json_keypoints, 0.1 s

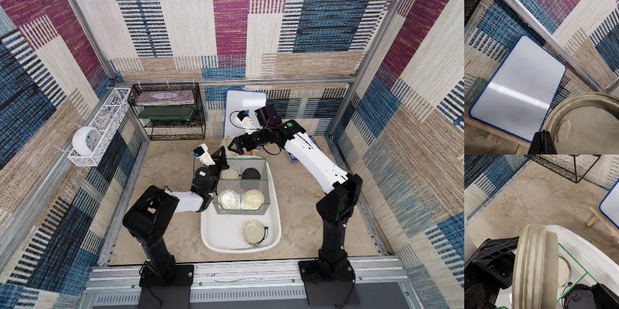R 411 15 302, 35 68 -64, 68 -66 -32, 92. L 429 82 255, 93 -32 18, -36 -69 63, 3. Camera -138 43 891, 64 0 -77, -3 -100 -2
{"right": {"points": [369.6, -66.4, 379.8, 373.3, 51.7, 320.3, 449.7, -21.4, 284.6]}, "left": {"points": [317.4, 120.9, 234.2, 425.0, 74.6, 262.5, 433.1, 90.3, 248.2]}}

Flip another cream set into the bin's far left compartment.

{"right": {"points": [371.0, -66.0, 379.0, 374.5, 52.4, 319.7, 451.4, -21.1, 283.7]}, "left": {"points": [317.4, 120.9, 234.2, 425.5, 75.5, 261.6, 432.6, 89.3, 249.1]}}
